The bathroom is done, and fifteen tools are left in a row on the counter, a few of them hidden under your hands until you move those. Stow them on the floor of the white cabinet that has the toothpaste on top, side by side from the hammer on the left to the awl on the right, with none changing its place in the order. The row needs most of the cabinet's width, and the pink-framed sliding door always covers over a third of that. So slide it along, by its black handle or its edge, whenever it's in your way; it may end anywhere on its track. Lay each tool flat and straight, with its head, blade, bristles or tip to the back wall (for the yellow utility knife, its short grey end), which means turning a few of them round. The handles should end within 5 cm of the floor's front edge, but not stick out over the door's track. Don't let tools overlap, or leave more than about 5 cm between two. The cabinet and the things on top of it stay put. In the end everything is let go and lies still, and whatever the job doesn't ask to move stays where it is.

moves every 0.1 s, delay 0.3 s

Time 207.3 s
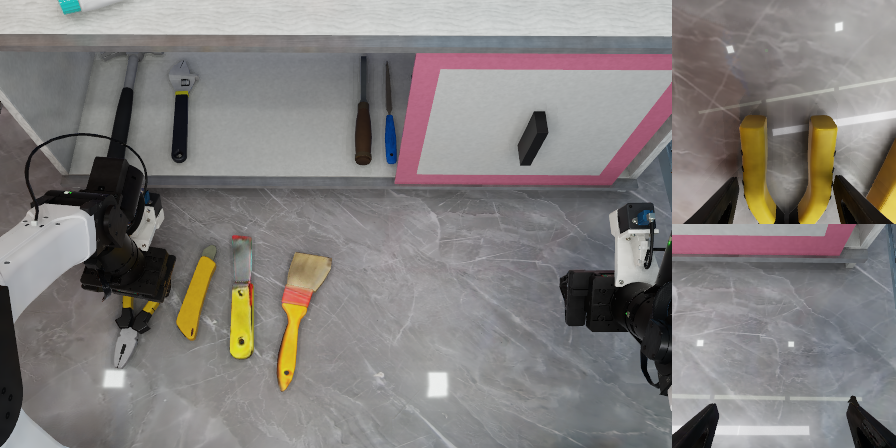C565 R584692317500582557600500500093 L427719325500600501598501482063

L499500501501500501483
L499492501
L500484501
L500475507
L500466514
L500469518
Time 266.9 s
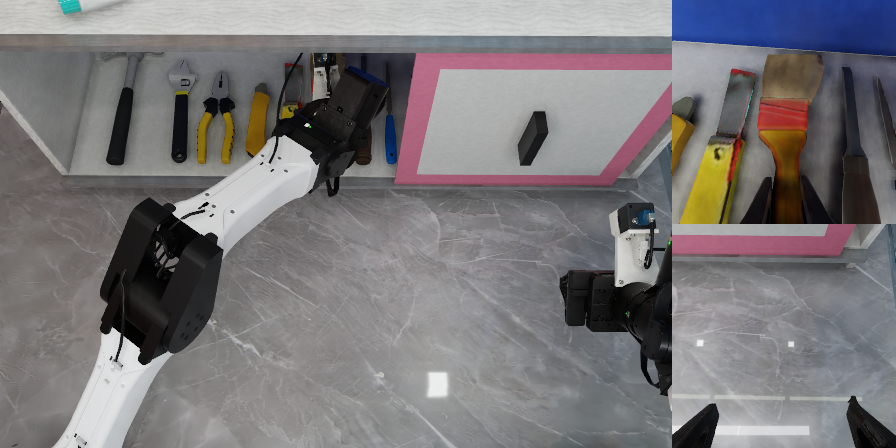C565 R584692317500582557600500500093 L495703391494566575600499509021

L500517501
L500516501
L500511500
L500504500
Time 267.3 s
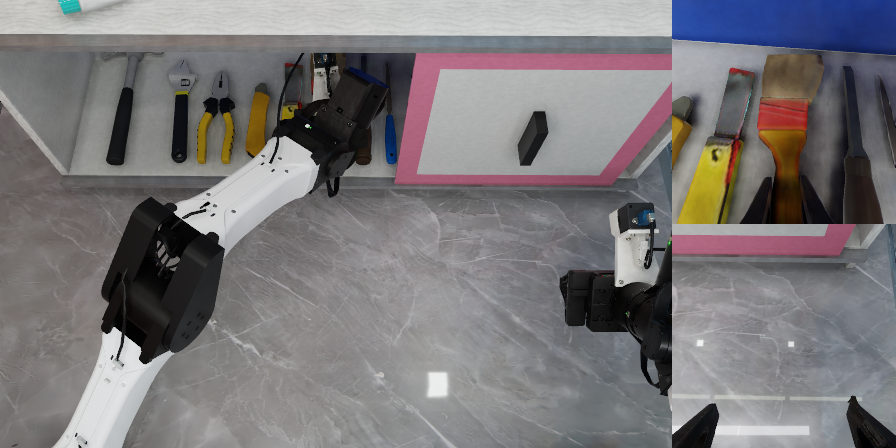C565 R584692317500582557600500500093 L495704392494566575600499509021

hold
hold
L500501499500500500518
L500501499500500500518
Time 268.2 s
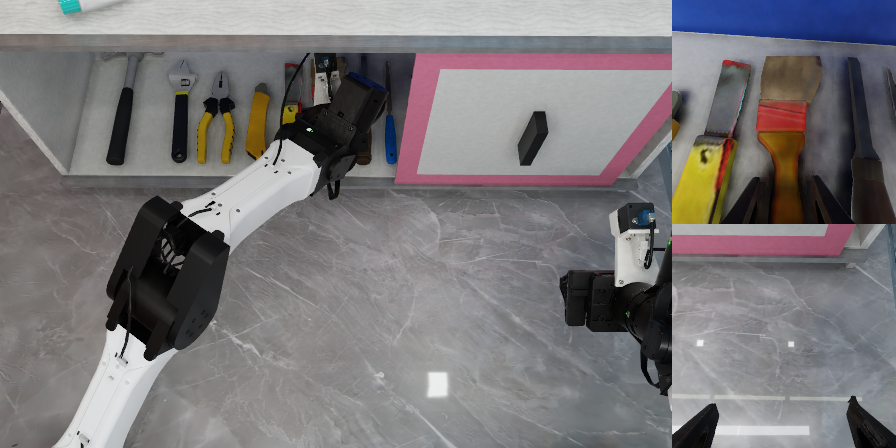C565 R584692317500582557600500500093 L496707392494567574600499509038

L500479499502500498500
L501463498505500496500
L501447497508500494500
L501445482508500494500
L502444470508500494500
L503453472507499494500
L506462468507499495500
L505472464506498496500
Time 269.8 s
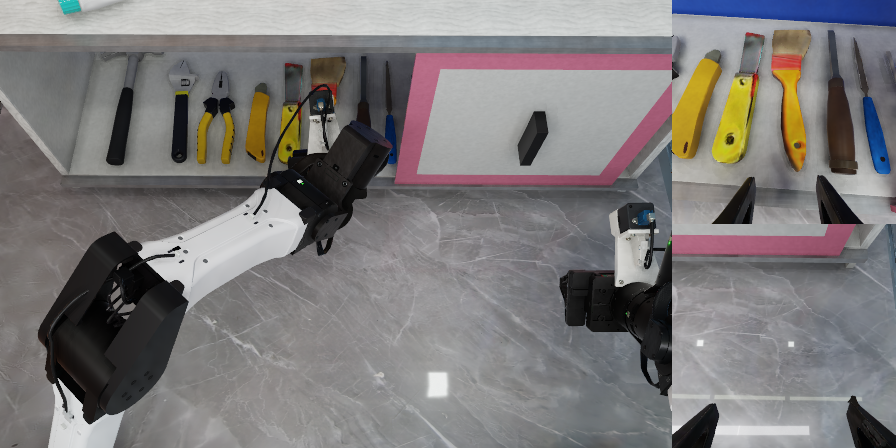C565 R584692317500582557600500500093 L495697367498566575600497505048

L494494453488502501511
L495495465491501500506
L495494469492501500509
L495493471493501500509
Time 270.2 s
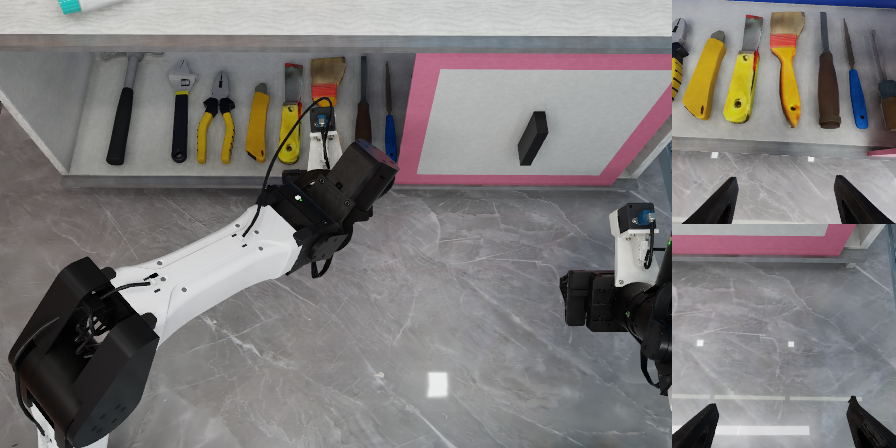C565 R584692317500582557600500500093 L496693356499571570600498503072

L496492473494500500505
L497490474495500499507
L497490477496500499507
L496490478496500499500
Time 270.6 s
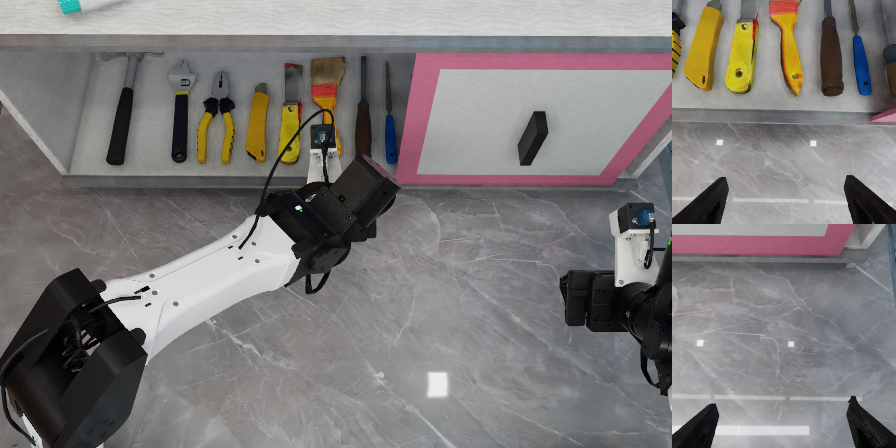C565 R584692317500582557600500500093 L495695348499577564600500502084

L496490481496500499500
L496489482497500499505
L497490482497500499505
L496489481497500499500
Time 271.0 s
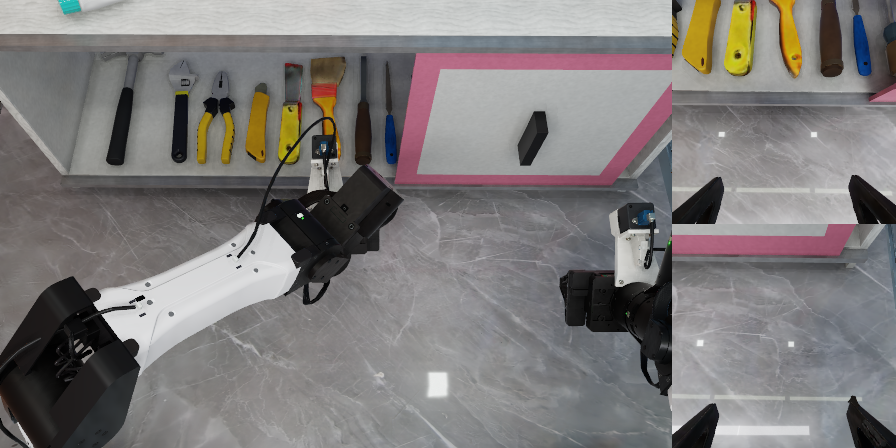C565 R584692317500582557600500500093 L495695344499580561600501500090

L497489483
L496489486
L496489489
L496490490
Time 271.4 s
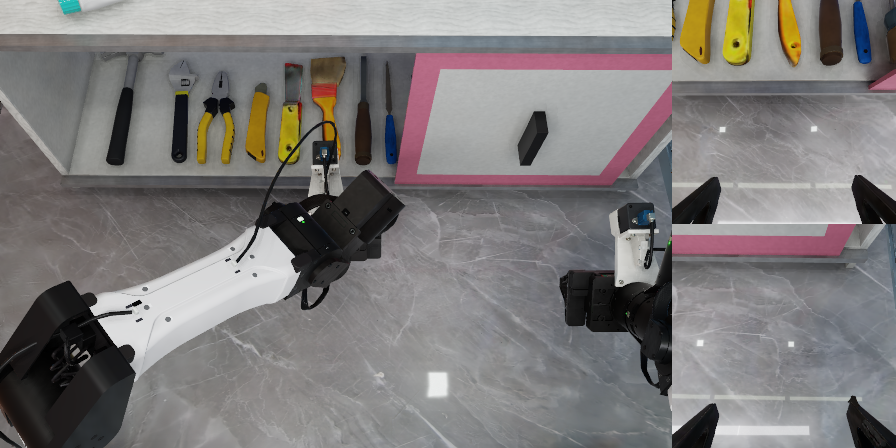C565 R584692317500582557600500500093 L495695341500581558600501500095

L496489491
L497489491
L498489493
L498493496
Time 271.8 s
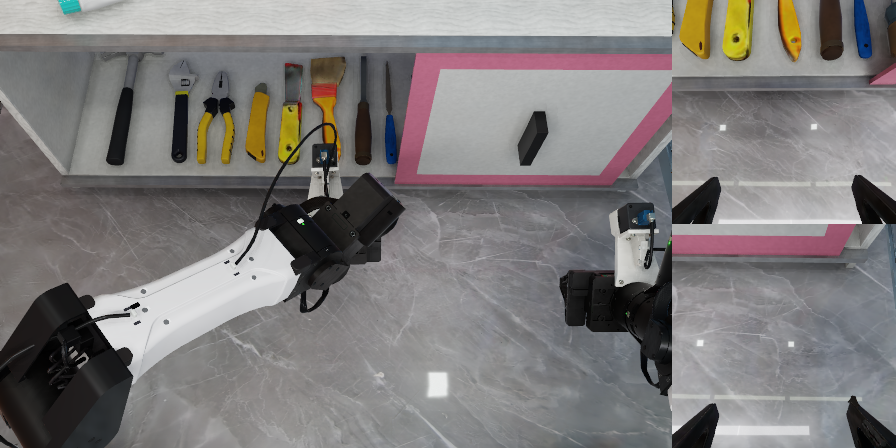C565 R584692317500582557600500500093 L495695340499582557600501500095

L498499498
L498503499
L499504500
L500502500
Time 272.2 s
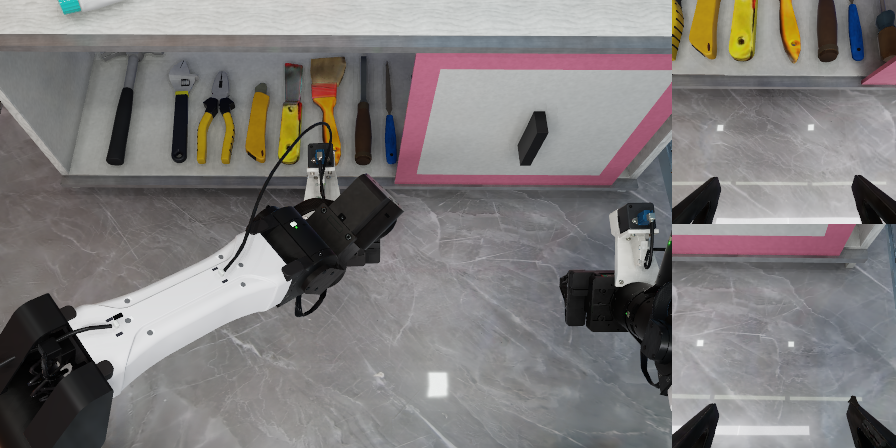C565 R584692317500582557600500500093 L494691338501581558600499500095

hold
hold
hold
hold
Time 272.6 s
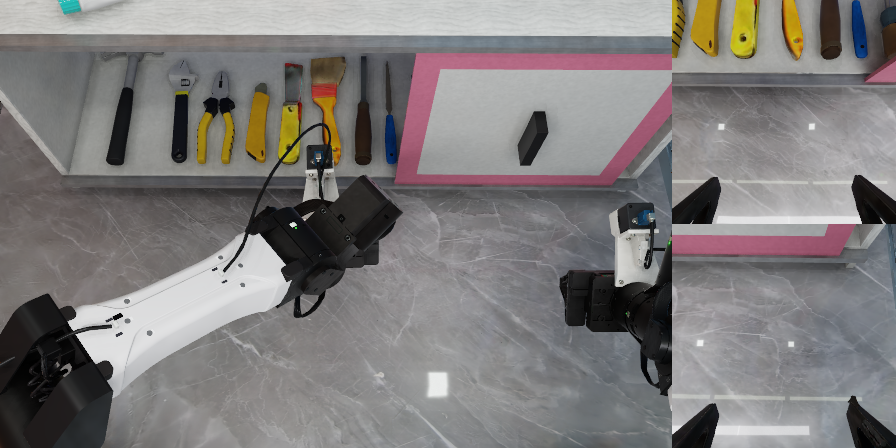C565 R584692317500582557600500500093 L494692338500582558600500500095

hold
hold
hold
hold
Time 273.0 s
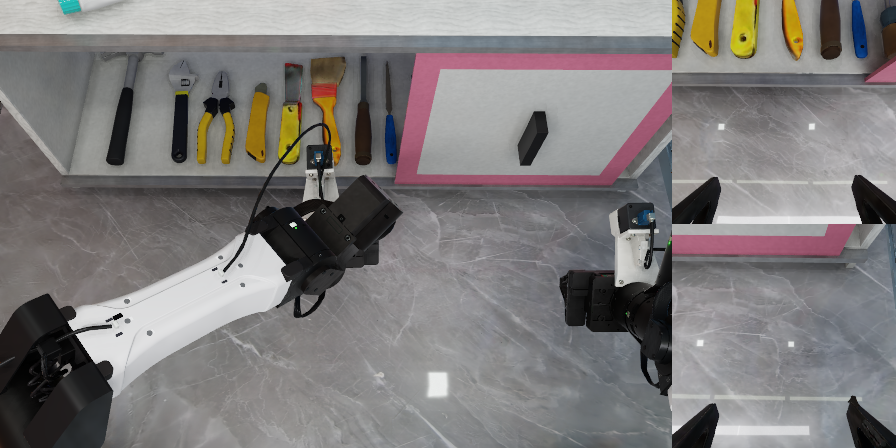C565 R584692317500582557600500500093 L494692338500582558600500500095

hold
hold
hold
hold
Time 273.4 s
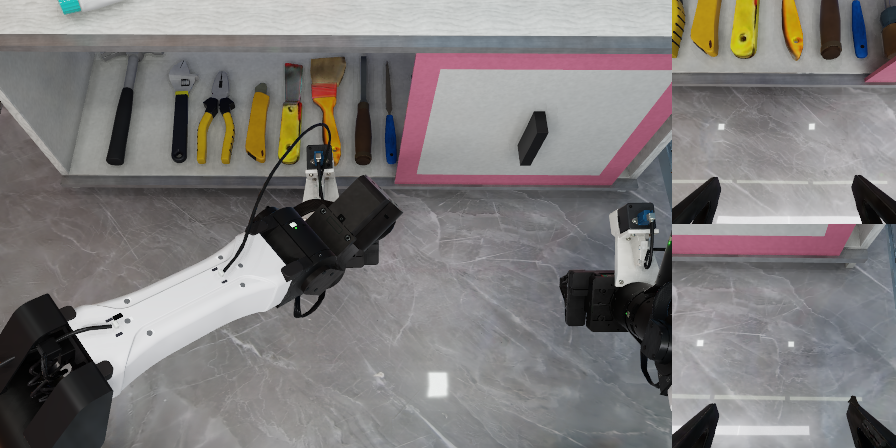C565 R584692317500582557600500500093 L494692338500582558600500500095

hold
hold
hold
hold
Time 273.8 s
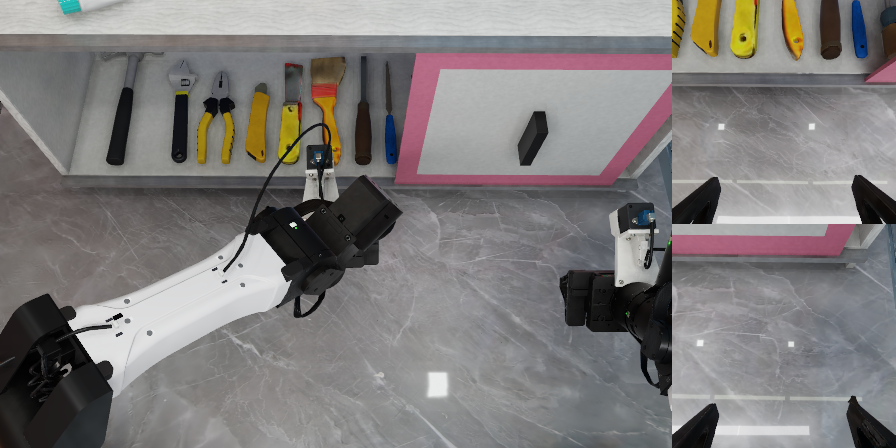C565 R584692317500582557600500500093 L494692338500582558600500500095

done
